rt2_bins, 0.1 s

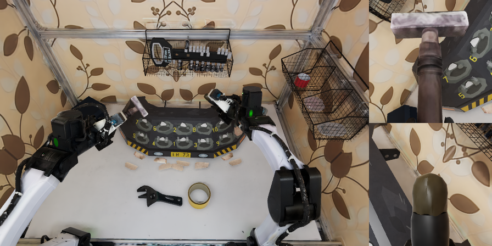R 475 -174 265, 73 57 -38, 68 -57 46, 24. L 334 190 316, 84 -35 -42, -55 -54 -64, 21. Camera -133 -55 881, 64 1 -77, 1 -100 0

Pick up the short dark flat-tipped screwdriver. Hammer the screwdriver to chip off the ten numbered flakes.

0 129 130 127 122 130 132 255 125 136 119 125 134 130 255
